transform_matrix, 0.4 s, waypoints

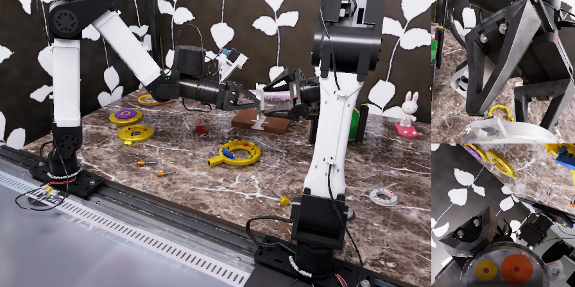R 304 -89 177, -15 92 -35, -71 -35 -61, 66. L 294 -59 171, 29 -94 -15, -89 -33 33, 68. Camera -500 -400 527, 76 44 -48, 49 -87 -1
right matrix: 0.685 -0.713 -0.149 0.304 -0.160 -0.347 0.924 -0.089 -0.711 -0.609 -0.351 0.177; gripper: 0.066
left matrix: 0.362 -0.886 0.291 0.294 -0.041 -0.327 -0.944 -0.059 0.931 0.330 -0.154 0.171; gripper: 0.068

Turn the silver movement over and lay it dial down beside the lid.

right matrix: 0.685 -0.713 -0.149 0.304 -0.160 -0.347 0.924 -0.089 -0.711 -0.609 -0.351 0.176; gripper: 0.038
left matrix: 0.362 -0.885 0.293 0.295 -0.041 -0.329 -0.944 -0.059 0.931 0.330 -0.155 0.171; gripper: 0.054
